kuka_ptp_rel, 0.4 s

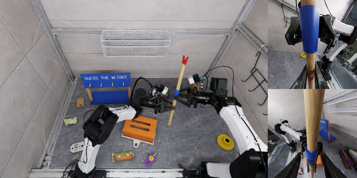R joints -3 76 67 -32 -75 -18, 308 -159 329, 25 96 -16, 89 -29 -36, 52. L joints -41 120 76 55 65 -31, 285 -147 260, -28 -95 10, -89 30 35, 16. Camera -121 65 891, 64 -1 -77, -1 -100 1

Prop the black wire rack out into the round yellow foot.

R: PTP_REL {A1 0.22, A2 -0.01, A3 -0.15, A4 0.45, A5 0.03, A6 0.08}
R: GRIP(0.0)
L: PTP_REL {A1 -0.01, A2 0.00, A3 0.00, A4 0.06, A5 0.09, A6 0.06}
L: GRIP(0.0)
